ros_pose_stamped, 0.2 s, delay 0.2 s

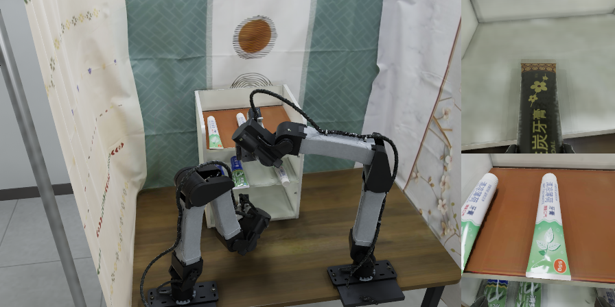R 243 30 353, 92 7 -38, 7 -100 0, 75. L 251 54 49, 93 -8 -35, -9 -100 -2, 31. Camera -862 248 1061, 83 -12 -55, -15 -99 -1
right_pose: {position: {x: 0.2435, y: 0.0302, z: 0.3531}, orientation: {x: -0.830, y: -0.031, z: -0.557, w: 0.020}}
right_gripper: {position: 0.0748}
left_pose: {position: {x: 0.2515, y: 0.0540, z: 0.0494}, orientation: {x: 0.822, y: -0.043, z: 0.568, w: 0.020}}
left_gripper: {position: 0.0306}

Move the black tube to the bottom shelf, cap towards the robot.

right_pose: {position: {x: 0.2456, y: 0.0277, z: 0.3592}, orientation: {x: -0.823, y: -0.018, z: -0.568, w: 0.002}}
right_gripper: {position: 0.0752}
left_pose: {position: {x: 0.2615, y: 0.0662, z: 0.0533}, orientation: {x: 0.811, y: -0.007, z: 0.585, w: -0.003}}
left_gripper: {position: 0.0000}
